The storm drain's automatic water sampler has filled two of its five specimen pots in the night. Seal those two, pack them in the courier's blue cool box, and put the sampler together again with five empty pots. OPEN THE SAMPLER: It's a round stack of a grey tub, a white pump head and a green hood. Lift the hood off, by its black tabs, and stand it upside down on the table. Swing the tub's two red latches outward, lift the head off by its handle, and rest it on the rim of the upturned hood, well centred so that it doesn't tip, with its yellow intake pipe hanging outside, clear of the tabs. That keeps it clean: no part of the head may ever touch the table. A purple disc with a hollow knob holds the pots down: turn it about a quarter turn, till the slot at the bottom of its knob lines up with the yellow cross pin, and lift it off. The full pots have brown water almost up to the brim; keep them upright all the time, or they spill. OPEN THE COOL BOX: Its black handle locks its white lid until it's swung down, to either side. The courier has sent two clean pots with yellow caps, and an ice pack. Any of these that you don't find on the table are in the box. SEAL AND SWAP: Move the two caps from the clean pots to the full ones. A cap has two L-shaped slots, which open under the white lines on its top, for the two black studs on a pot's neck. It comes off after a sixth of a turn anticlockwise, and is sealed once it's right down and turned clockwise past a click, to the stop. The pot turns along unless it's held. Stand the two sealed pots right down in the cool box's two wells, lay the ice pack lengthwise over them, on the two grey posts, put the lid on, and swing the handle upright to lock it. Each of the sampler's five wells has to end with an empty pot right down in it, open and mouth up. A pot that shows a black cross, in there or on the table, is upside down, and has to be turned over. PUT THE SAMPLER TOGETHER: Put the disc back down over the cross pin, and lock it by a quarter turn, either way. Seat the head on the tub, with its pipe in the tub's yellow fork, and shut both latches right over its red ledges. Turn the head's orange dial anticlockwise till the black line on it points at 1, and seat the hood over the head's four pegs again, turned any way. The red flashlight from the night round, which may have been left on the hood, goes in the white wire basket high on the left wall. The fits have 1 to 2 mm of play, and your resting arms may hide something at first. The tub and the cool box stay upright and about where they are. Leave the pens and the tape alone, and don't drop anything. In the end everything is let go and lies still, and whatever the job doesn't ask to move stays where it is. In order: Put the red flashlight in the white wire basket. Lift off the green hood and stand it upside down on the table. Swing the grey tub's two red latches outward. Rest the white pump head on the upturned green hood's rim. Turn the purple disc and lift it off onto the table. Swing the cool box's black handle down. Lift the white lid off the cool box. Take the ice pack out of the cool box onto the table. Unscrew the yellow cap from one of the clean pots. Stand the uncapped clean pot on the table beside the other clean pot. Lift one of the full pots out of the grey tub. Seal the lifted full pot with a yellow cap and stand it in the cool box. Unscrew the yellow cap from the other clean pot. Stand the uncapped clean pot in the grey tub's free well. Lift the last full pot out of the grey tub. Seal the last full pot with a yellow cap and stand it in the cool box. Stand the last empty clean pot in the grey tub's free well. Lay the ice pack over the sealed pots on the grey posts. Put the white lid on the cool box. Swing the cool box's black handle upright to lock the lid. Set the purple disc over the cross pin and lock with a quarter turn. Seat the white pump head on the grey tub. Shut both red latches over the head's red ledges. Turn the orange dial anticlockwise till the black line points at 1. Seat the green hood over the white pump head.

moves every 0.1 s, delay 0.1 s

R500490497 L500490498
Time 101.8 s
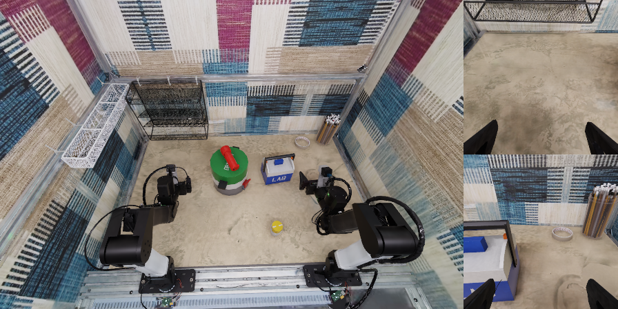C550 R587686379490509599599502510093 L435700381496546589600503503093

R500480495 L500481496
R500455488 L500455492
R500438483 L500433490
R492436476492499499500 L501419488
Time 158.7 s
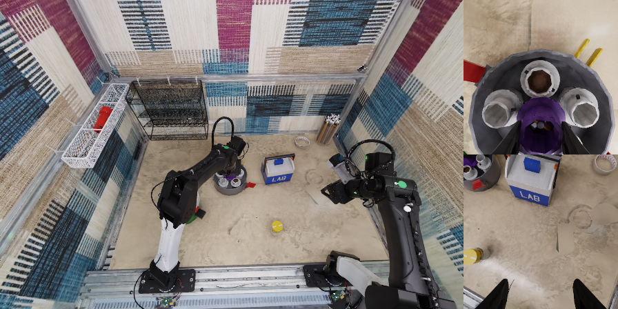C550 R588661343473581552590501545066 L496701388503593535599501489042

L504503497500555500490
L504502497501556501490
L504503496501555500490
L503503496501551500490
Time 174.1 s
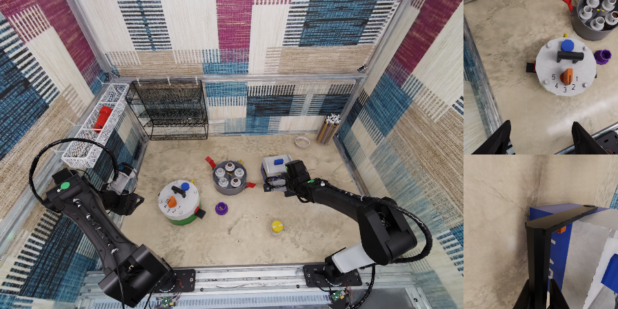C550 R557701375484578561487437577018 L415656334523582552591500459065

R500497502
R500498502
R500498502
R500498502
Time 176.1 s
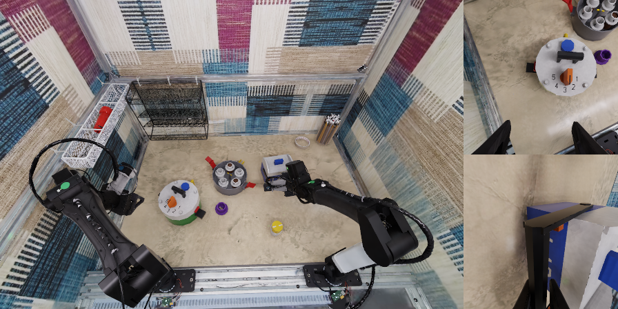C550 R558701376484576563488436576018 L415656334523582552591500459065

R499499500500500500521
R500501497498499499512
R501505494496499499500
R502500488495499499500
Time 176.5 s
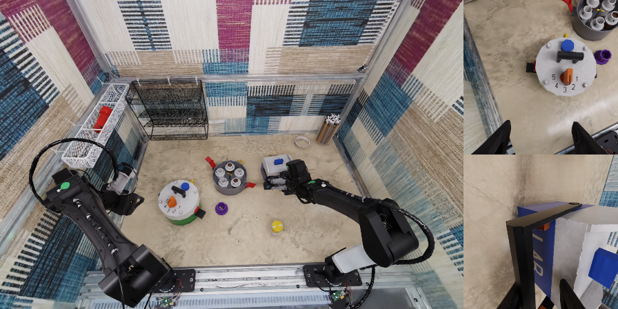C550 R557699377484574566489433573039 L415656334523582552591500459065

R503492483496499499500
R504482480496502501500
R504477480496505503500
R501479491492515510505
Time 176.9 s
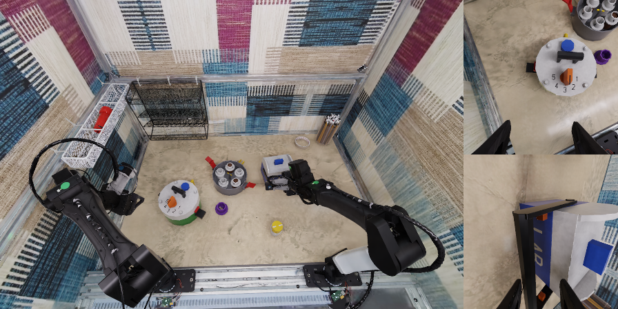C550 R558694374484574566490433573039 L415656334523582552591500459065

R500483502489524517505
R498486513487534524507
R498493518484540528505
R499498520482543531507
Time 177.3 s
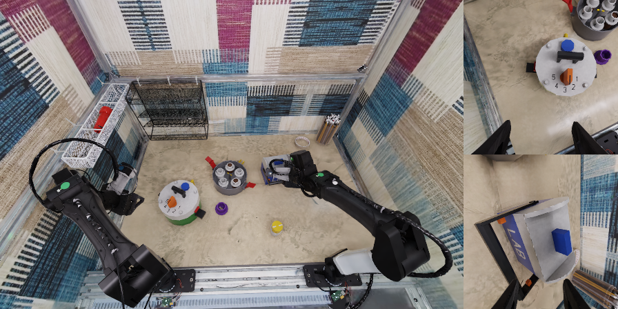C550 R557682378484572567519435574047 L415656334523582552591500459065

R500499520481545532505
R501497521481546533507
R501497521481547533505
R500506520482546533507
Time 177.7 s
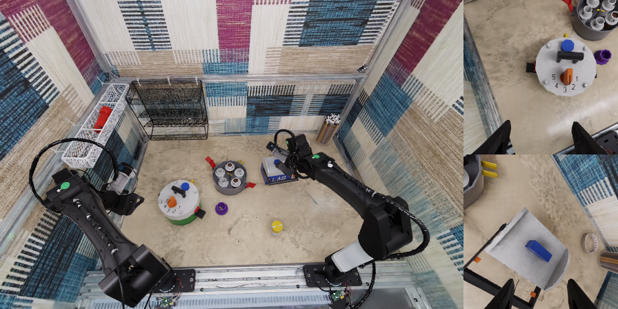C550 R555675388487575565566457562055 L415656334523582552591500459065

R499516518481544533505
R500530512483536527500
R499537508485528521500
R499535503488520514500
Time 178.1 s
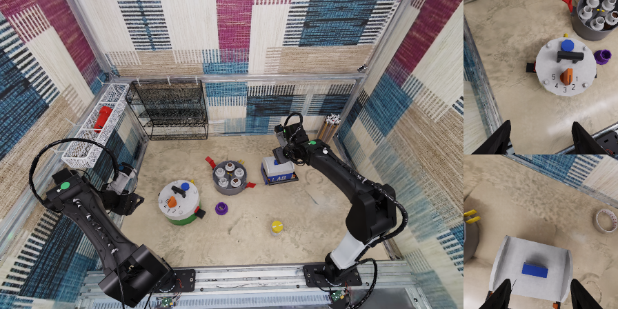C550 R555674395489578562594487533061 L415656334523582552591500459065

R498530503491514511500
R499524502493510507500
R499521503494507505500
R499520502495504503500
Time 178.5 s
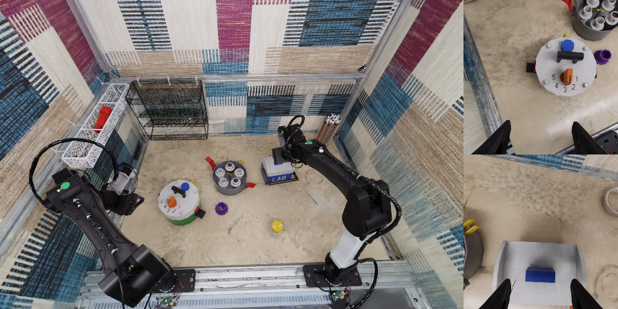C550 R554679396490580559598499519061 L415656334523582552591500459065

R500519501495502502500
R500517501496501501500
R500517501496501501500
R500517500496501500500
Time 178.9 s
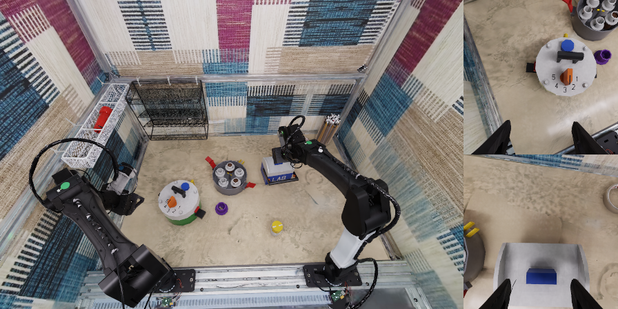C550 R554679396489580559599501517061 L415656334523582552591500459065

R501516500496501500500
R501512498497500500500
R501507498
R500503498
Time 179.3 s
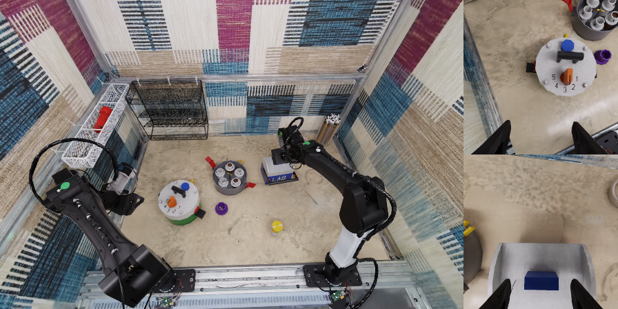C550 R554683397489582556599502516061 L415656334523582552591501459065

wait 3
R500503500499500499500
R500505500
R500513500497500499500
R500520500495500498500
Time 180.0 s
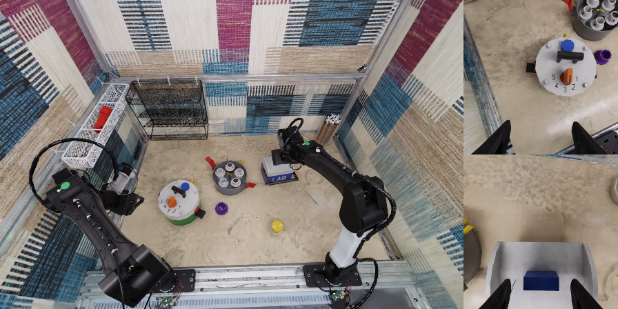C550 R554684396489582556599502516061 L415656334523582552591501459065

R500522500494500498500
R501519499495500498500
R501511499497500499500
R501506499
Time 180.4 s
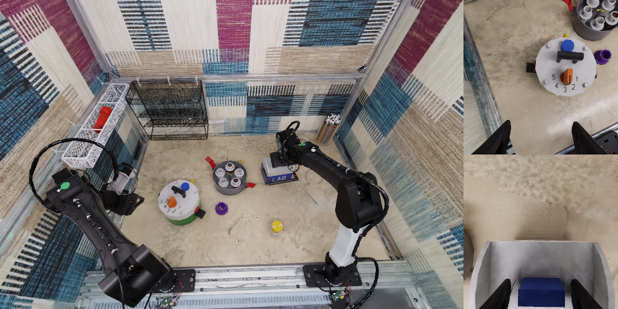C550 R554690397491585552599501516061 L415656334523582552591501459065

R501504499498500499496
R501503499
R501503500
hold
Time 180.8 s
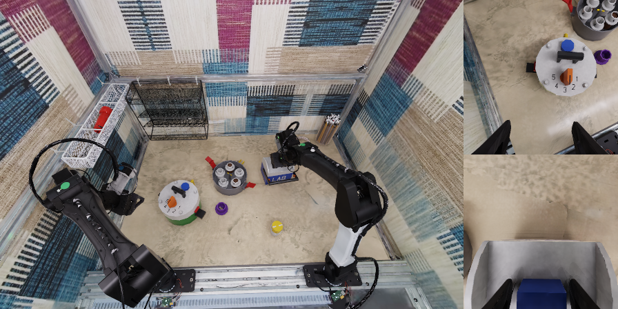C550 R554691397491586551599501516058 L415656334523582552591501459065

hold
hold
R501497500500500500484
R500497501500500500484
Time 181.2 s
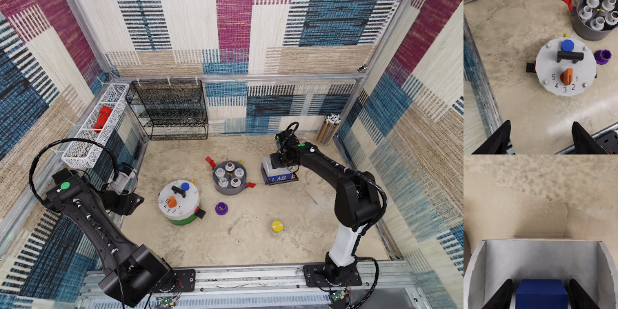C550 R554692396491586550599500516054 L415656334523582552591501459065

R500497501501500500476
R500496501501500500484
R499496501501500500486
R499495501501500500486
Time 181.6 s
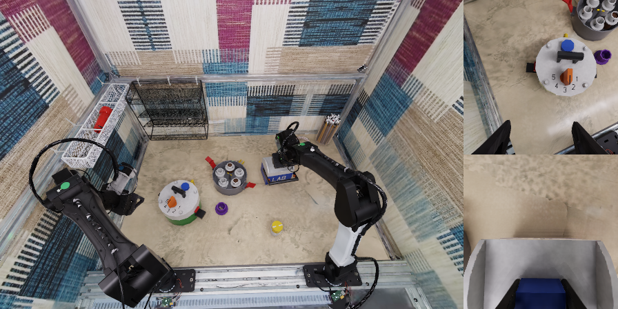C550 R554692396491586550599500516040 L415656334523582552591501459065

R499487501503500501486
R499479501505499502490
R500467501507500503490
R500456501509500503490
R500439500509500503490
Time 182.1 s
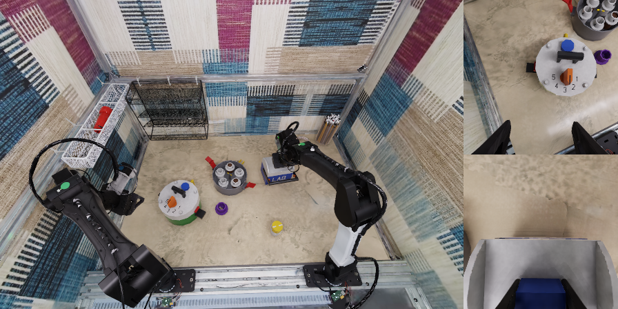C550 R554692396492587549599500516040 L415656334523582552591501459065

R501424500509500503490
R517421497509500503490
R535427492508501502490
R562442483506502500490
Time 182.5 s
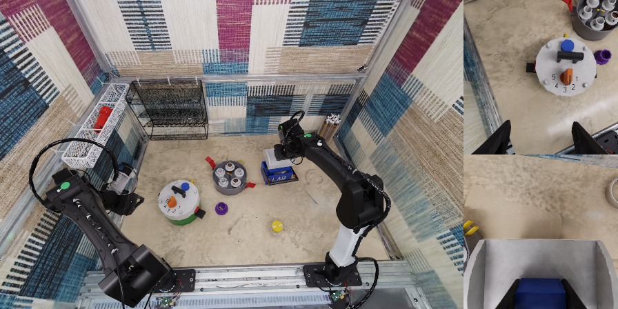C550 R556676397490584553599502516040 L415656334523582552591501459065

R576451480505503498490
R575462478505501498490
R567472476506499498490
R550494472505496498490
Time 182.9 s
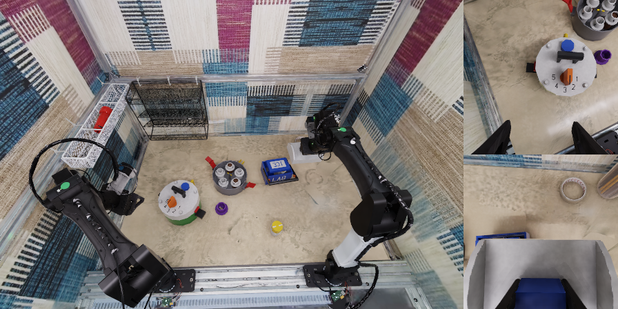C550 R582665393496584555600500506040 L415656334523582552591501459065

R538512470504495498490
R523532471505495499490
R514542475509495499490
R508550479511495499490
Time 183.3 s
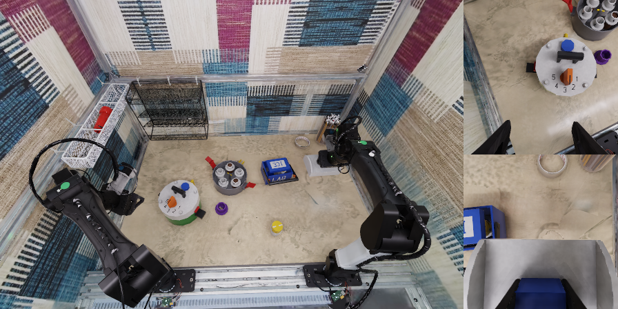C550 R597676380498587549600499505040 L415656334523582552591501459065

R508552483514495499490
R508544492515496499490
R507538497515497499490
R503519508513496499490
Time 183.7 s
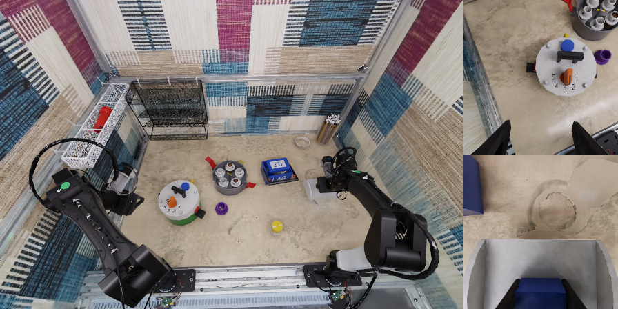C550 R600701366497589545600501506040 L415656334523582552591501459065

R501508514511496499490
R499500518509497500490
R499503513506497500490
R498504507503498501490
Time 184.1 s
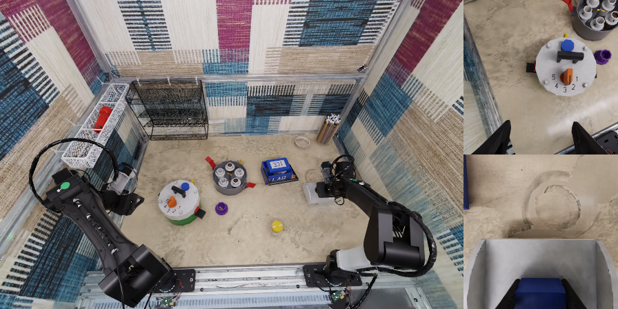C550 R601707367497587549600500507040 L415656334523582552591501459065

R498502505503498500490
R498499505504498500490
R498498505504498500490
R498498505504498500490
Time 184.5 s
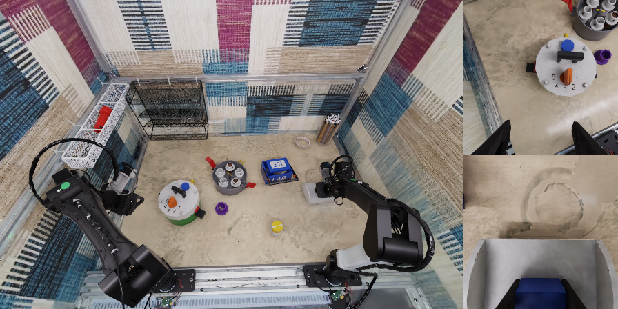C550 R601709367496588548600500507040 L415656334523582552591501459065

R498498504504498500490
R498498504504498500490
R498498504504498500490
R498498503503498500490
R498497502
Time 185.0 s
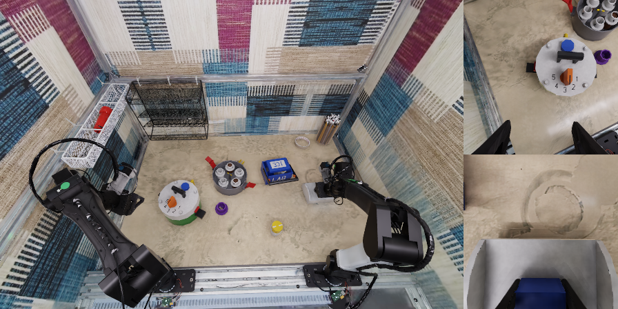C550 R601709368496587549600500508040 L415656334523582552591501459065

R499497502
R499498501
R499498501
R499498500
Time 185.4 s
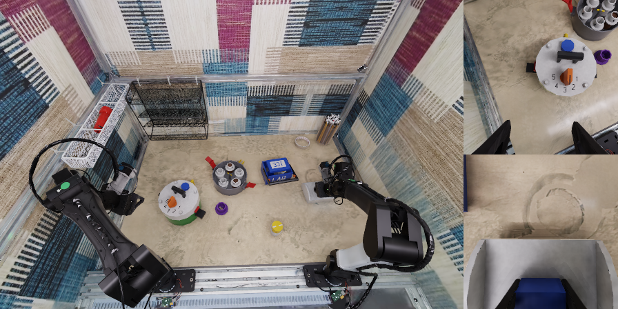C550 R601709369495586550600500509040 L415656334523582552591501459065

R499498500
hold
hold
hold
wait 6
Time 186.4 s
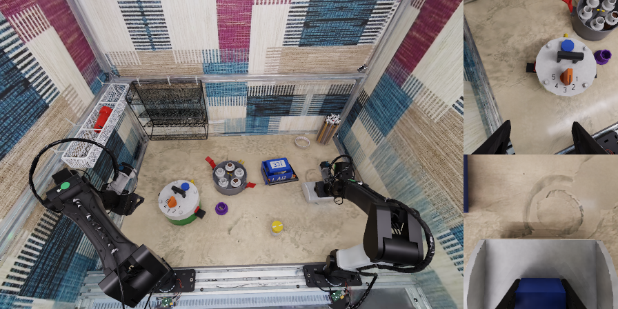C550 R601708369495586551600500509040 L415656334523582552591501459065

hold
R501500499500500500525
R501500499500500500525
R500500499500500500518
R499502498
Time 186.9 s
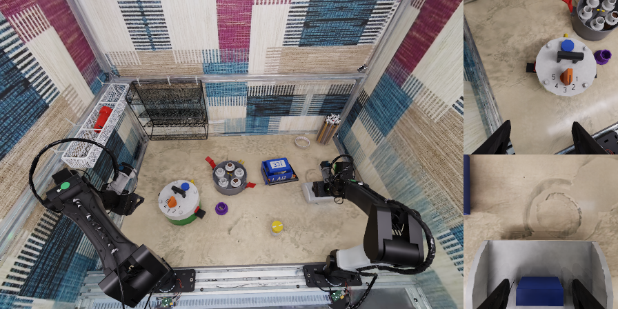C550 R601707369496585552600500509064 L415656334523582552591501459065

R499494499501500500500
R500484500505500500500
R500471502509499499500
R499462502512499498500
